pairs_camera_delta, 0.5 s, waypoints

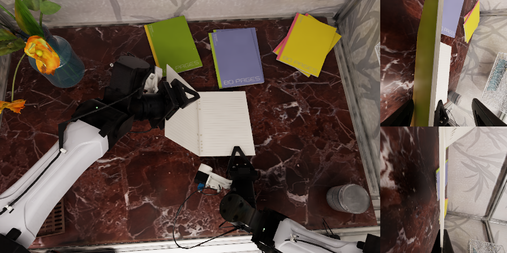R 125 67 674, -3 -86 52, 0 -52 -86, 2. L -10 -54 625, 73 -10 68, 55 -50 -67, 74. Camera 758, 2 -28 -96

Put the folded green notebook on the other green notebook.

R: position x=-8 y=+12 z=+17 rotation rx=-4.4 ry=+3.1 rz=-6.4 grip=-2 | L: position x=+7 y=+4 z=-4 rotation rx=-0.5 ry=+0.5 rz=+2.3 grip=-3
